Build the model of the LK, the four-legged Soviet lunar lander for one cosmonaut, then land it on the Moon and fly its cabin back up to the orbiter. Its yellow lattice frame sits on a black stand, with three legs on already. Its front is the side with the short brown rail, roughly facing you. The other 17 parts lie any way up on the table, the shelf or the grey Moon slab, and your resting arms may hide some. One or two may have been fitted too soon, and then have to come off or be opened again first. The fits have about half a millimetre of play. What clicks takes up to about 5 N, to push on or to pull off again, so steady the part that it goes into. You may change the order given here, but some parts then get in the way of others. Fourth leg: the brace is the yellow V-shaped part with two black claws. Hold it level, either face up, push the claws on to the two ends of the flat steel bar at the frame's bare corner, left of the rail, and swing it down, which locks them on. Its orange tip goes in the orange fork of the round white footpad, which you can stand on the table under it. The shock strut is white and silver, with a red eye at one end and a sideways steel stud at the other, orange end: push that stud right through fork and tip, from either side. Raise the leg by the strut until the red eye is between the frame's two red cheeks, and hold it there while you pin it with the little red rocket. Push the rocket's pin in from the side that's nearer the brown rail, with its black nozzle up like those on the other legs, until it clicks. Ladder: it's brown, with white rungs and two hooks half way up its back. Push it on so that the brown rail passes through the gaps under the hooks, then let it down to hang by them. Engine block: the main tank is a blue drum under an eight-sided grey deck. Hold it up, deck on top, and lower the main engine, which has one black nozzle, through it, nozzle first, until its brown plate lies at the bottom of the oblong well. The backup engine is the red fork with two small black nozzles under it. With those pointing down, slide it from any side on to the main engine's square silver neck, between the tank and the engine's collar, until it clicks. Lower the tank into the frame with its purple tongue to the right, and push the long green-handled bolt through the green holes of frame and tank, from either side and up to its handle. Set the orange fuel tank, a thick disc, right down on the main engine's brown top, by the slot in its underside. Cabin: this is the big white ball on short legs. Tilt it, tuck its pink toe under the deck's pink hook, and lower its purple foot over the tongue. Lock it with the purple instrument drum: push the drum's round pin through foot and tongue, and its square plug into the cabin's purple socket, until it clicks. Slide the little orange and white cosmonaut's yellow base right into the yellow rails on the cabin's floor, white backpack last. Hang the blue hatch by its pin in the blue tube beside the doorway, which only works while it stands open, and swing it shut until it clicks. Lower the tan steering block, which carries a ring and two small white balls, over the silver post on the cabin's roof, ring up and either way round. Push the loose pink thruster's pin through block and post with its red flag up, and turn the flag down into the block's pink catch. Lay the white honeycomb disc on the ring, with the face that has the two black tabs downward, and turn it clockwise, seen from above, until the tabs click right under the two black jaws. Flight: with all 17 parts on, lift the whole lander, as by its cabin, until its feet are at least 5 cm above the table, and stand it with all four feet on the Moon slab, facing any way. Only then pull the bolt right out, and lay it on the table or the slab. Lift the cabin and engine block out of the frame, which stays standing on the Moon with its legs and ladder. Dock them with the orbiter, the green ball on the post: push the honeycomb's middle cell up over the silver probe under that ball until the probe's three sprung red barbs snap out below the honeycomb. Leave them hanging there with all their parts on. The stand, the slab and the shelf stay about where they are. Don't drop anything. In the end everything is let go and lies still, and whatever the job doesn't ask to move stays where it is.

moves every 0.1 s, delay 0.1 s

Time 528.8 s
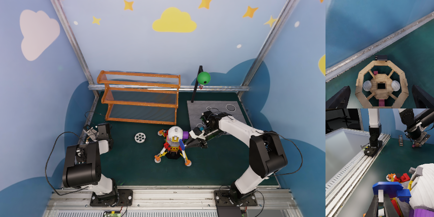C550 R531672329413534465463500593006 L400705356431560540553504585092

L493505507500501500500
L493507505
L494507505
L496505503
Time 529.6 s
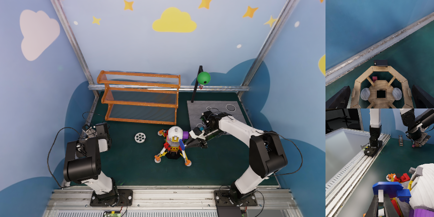C550 R531672329413534465463500593006 L398707357432560541553503584092

L499502502
L499502501
L499502501
L499502501
L499502501
L499502501
L499503501
L499503500
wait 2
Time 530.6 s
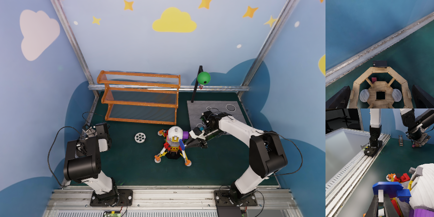C550 R531672329413534465463500593006 L397707358432560541554503584092

hold
L500501499500499500469
L501501499499499500469
L500501499499499500483
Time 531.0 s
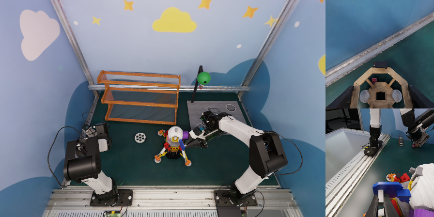C550 R531672329413534465463500593006 L397707358432560541554503584077

L500501499499499500485
L501501499499499500485
L501501499499499500485
hold
L500501498
L500501498
L500501498
L500501498
L500501498
L500501498
L500501498
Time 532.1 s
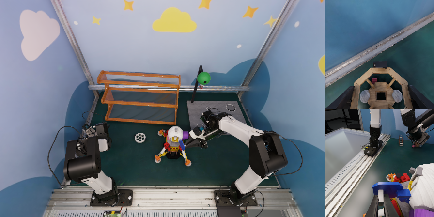C550 R531672329413534465463500593006 L397707358432560541554503584078

L500501498
L500501498
L500501498
L499501497
L499501497
L499501498
L500501498
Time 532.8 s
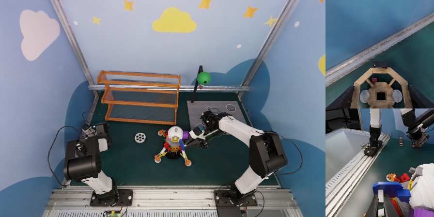C550 R531672329413534465463500593006 L397707358431560541553503585078

R497499503500508500494 L500501498
R494499505499516500494 L500501498
R492498505500522500494 L500501498
R491498506499524499494 L500501498
R490498508498525499494 L500501498
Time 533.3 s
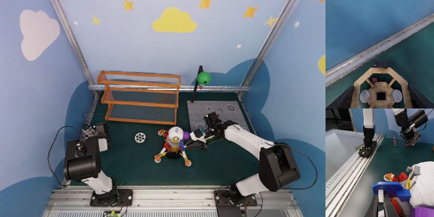C550 R531672327408534480478497597006 L397707358431560540553503585078

R490498508496526500494 L500501498
R490498508496527501494 L500501498
R490498508496528501494 L500501498
R491499509495528502494
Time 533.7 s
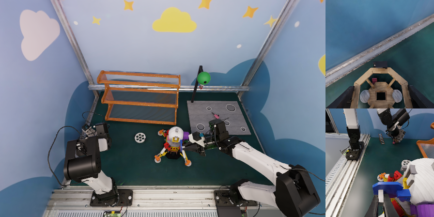C550 R528672327406535502501497600006 L397707358431560540552503585078

R492499509495528502494
R493499509496528502494
R494499510497528503494
R495499510498529503494
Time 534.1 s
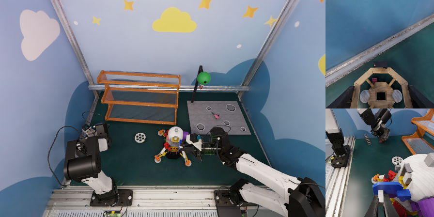C550 R526672327409536523525499597006 L397707358431560540552503585078

R495499511498529503494
R496499511498529503494
R497499511499529503494
R499500512499529504494
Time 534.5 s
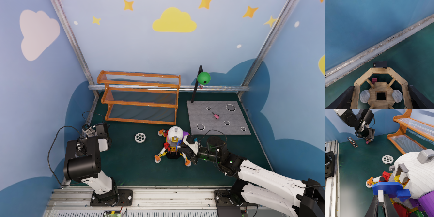C550 R523672328418536544547499588006 L397707358431560540552503585078

R500500512499529504494
R500500512499529504494
R500500512499529504494
R501500512499530504494
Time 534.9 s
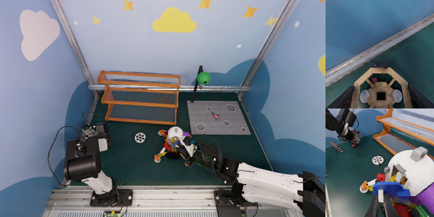C550 R522672329430535562566499575006 L397707358431560540552503585078

R501500512499530504494
R502500512499529503494
R503501512499529503494
R503501511499529503494
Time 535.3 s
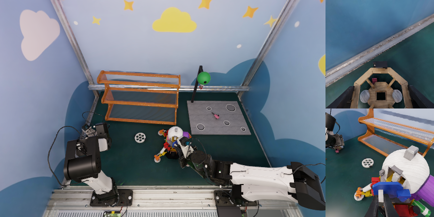C550 R520672331447535577582498557006 L397707358431560540552503585078

R504501511499529503494
R505501511500529503494
R506502510500528503494
R504501510501525503494
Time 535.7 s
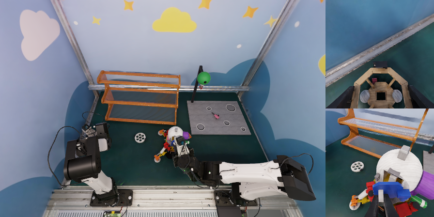C550 R519672333467536587593498536006 L397707357431560540552504585078

R503500509501523503494
R502499508501519503494
R502499506502514504494
R503499503502509504494
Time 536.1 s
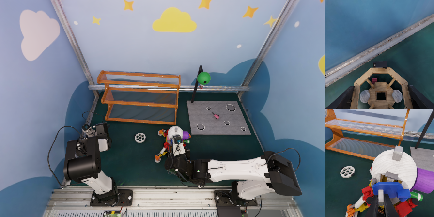C550 R518672334483537591598497519006 L397707357431560540552504585078

R502499502502506504494
R502499502502504503494
R502500502502504502494
R502500502503504501494
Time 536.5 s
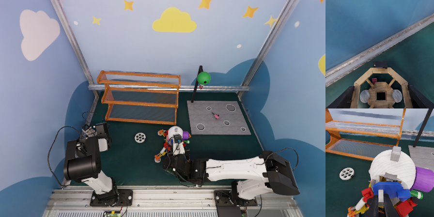C550 R518672335484537592598500517006 L397707357431560540552504585078

R502500502503504501494
R502500502503503501494
R502500502502503501494
R502500502502503501494
R502500502502503501494
R502500502502503501494
R502500502502503501494
R502500502502503501494
R502500501502503501494
R502500501502503500494
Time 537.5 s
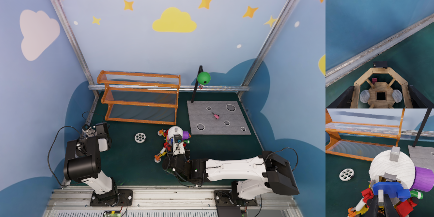C550 R518672335485536592599501516006 L397707357431560540552504585078

hold
hold
hold
hold
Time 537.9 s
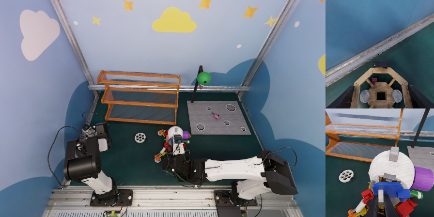C550 R518672335486535593599501515006 L397707357431560540552504585078

R506501502501507499494
R510502504501513499494
R510502504501512499494
R511502504501513499494
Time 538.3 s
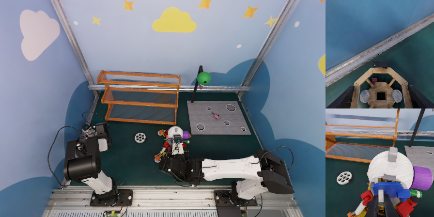C550 R518672336493534594600501507006 L397707357431560540552504585078

R511501504501514499494
R507500504501514498494
R506500504501512498494
R504499504501509500494
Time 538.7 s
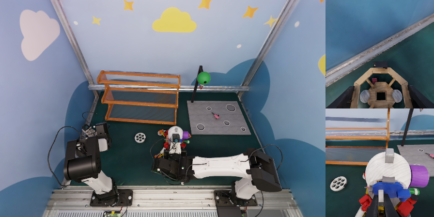C550 R518672337505534594600501495006 L397707357431560540552504585078

R502498504501508501494
R502498503501505501494
R502497503501504501494
R502497502
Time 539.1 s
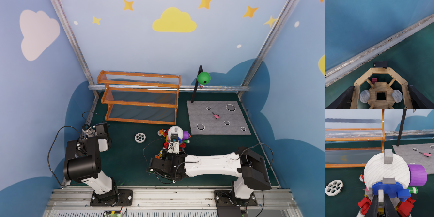C550 R518672337510533594599501489006 L397707357431560540552504585078

R501497502
R501498502
R501498502
R501498502
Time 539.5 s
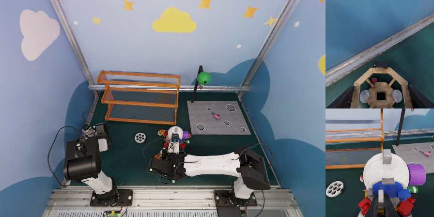C550 R518672337510533594599502488006 L397707357431560540552504585078

R501498502
R501498502
R501498502
R501498502
R501498502
R501498502
R501498502
R501498502
R501499501500500499494
R500500500499499499494
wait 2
R500500499499499499514
R500500499499499499513
R500500499499499500511
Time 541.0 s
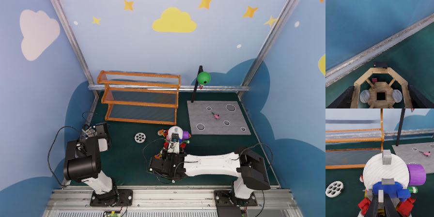C550 R518672337510533594599502488018 L397707357431560540552504585078

hold
hold
hold
hold
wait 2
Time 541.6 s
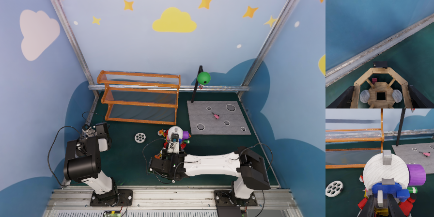C550 R518672337510533594599501489018 L397707357431560540552504585078

hold
R503500497 L503501496496502498490
R505499494499501500500 L506502491491503497490
R505497492 L515493492489510496490
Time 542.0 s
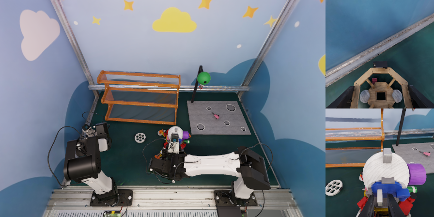C550 R519673337510534593599500489018 L397707357431561539553505585078

R504495490 L524485494488517494490
R492493487499498505500 L540473497490527494490
R481492483498495508500 L552462502494534493490
R479489481496491514500 L560454507498539494490
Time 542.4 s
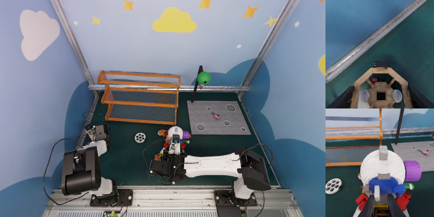C550 R518673334509536593599501490018 L407703351444571542570513571078

R481484480495488520500 L564455506499541493490
R486482484492484525500 L565455508499543493490
R487483486491482527500 L566451510501543493490
R490484490490479529500 L567446513504543493490
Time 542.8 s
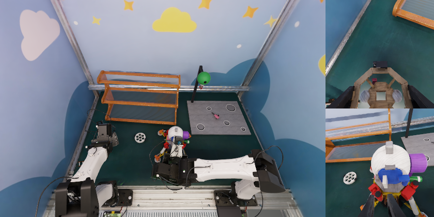C550 R517669329490543590598521502018 L426693349470578555593510536078

R492485491489477531500 L569444513505544493490
R501486496491480529500 L570444513506544492490
R504483499493483528500 L571443512507544491490
R502486500496488522500 L572443510509544491490
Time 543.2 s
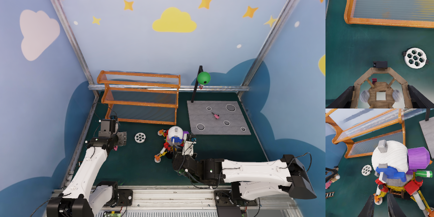C550 R522667328463545581587547514018 L446682350501581559600503494078

R501490501497491517500 L573443509510544490490
R496493500499494511500 L574443507512544489490
R493494500500496507500 L574442506513544488490
R492494499500497505500 L575441504515545486490
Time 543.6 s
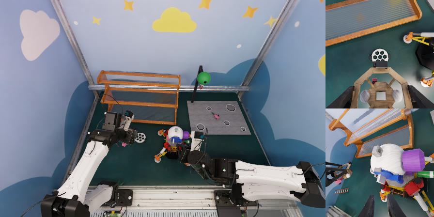C550 R524666328453543577580557517018 L466672349532579552588495453078

R493494500501498504500 L575441502516545485490
R495495500501499503500 L574442500517545484490
R495495501501499503500 L574443498517545483490
R496495501501500503500 L573444497517544482490
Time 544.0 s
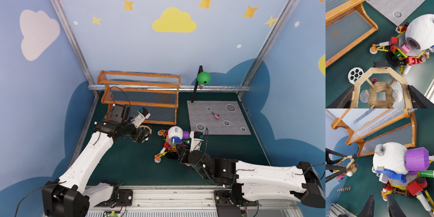C550 R523666328452543577580558518018 L486663347560572535560490420078

R496495501501500503500 L573445495516544482490
R496495501501500503500 L571446495516543482490
R496495501501500503500 L569447496516542481490
R496495501501500503500 L564450500515537482490
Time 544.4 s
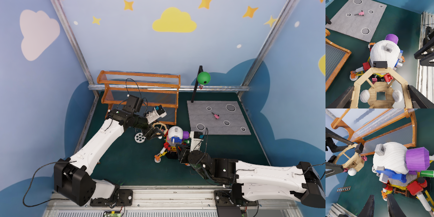C550 R523666328452543577580558518018 L507655345577563510522489403078

R496495501501500503500 L559453504515532482490
R496495501501500503500 L545463503513523485490
R496495501 L533475500509517487490
R497497501 L521478498507512489490
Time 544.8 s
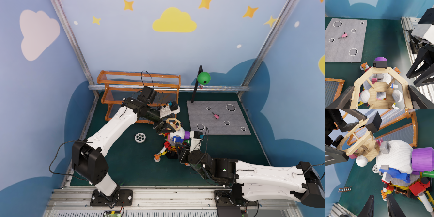C550 R522665328451541577579559518018 L519651347582558495499494400078

R498498501 L518477498507509489490
L516475499507507490490
L516475498507507490490
L516475499506507490490
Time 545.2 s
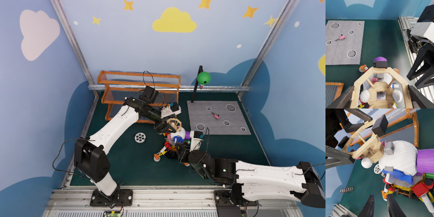C550 R522664328451541577578560518018 L519651347582557494497494400078

L516476499506506490490
L516476499506506490490
L516476499506506489490
L516475499506506489490
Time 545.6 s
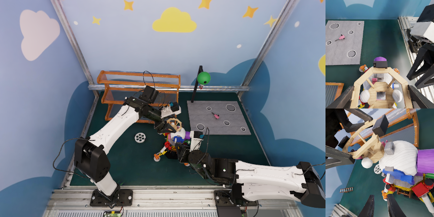C550 R522664328451541577578559518018 L519651347582558494496495400078

L516476499506506489490
L516476499506506489490
L516476499506506489490
L516476499506506489490
L516476499506506489490
L514476499506506490490
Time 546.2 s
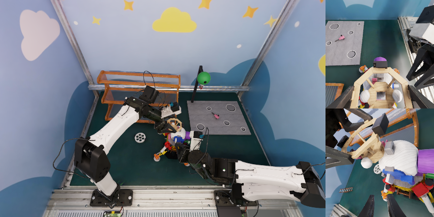C550 R522665328451541577578559518018 L520651346582557493495495400078

L512478501505505491490
L508481503505503492490
L505485503505502494490
L504487503504501495490
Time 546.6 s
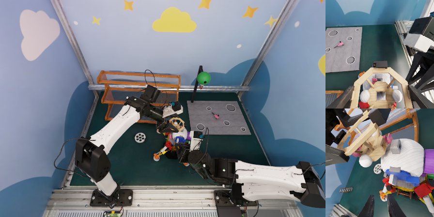C550 R522665328451541577578559518018 L522648346584553491492497400078

L504488503504501496490
L503489503504501496490
L503489503504501496490
L503488503504501496490
L503489503504501496490
L503489503504501496490
L503489503504501496490
L503489503504501496490
L503489503504501496490
L503489503504501496490
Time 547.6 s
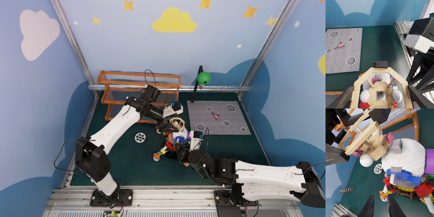C550 R522664328451541577578559518018 L523647346585552491491498400078

L501493503503500498490
L498498504
L496501504500498502490
L495502504500497502490
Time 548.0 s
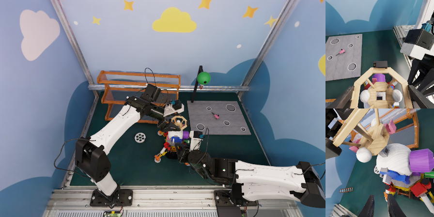C550 R522664328451541577578559518018 L525644345587548490488500401078

L495503504500497502490
L495505504500497503490
L495505504500497503490
L494506504499497503490
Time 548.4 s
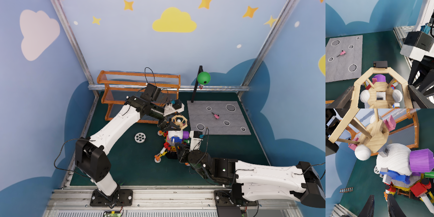C550 R522664328451541577578559518018 L525644345587547490488501401078

L494506504499497503490
L494506504499497503490
L494506504499497504490
L494506504499497504490
L495506503499497504490
L495506503499497504490
L495506503499497504490
L494506504499497504490
L494506504499497504490
L495506503500497503490
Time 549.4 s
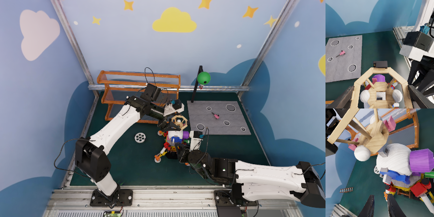C550 R522664328451541577578559518018 L525644345587548489488500401078

L496505503500497503490
L496505503500497503490
L496505503500497503490
L496505503500497503490
L496505503500497503490
L497505503500498503490
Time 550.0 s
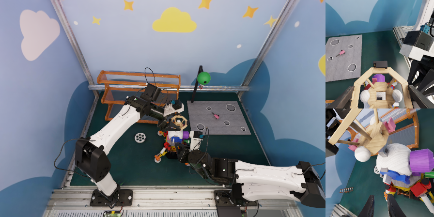C550 R522664328451541577578559518018 L525644345587548490488501401078

L497504502
L497503501
L498502500
L498502500
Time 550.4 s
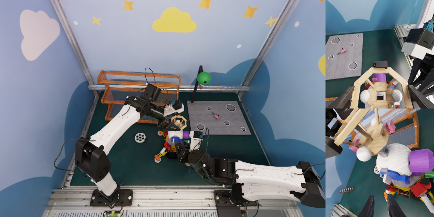C550 R522664328451541577578559518018 L524645346586549491489501401078

L498501500
L498501500
L498501500
L498501500
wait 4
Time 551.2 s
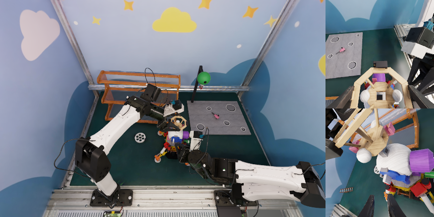C550 R522664328451541577578559518018 L524645345586550491489500401078

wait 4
L501502502501500499490
L500505503
L500506503502499499490
L500509503
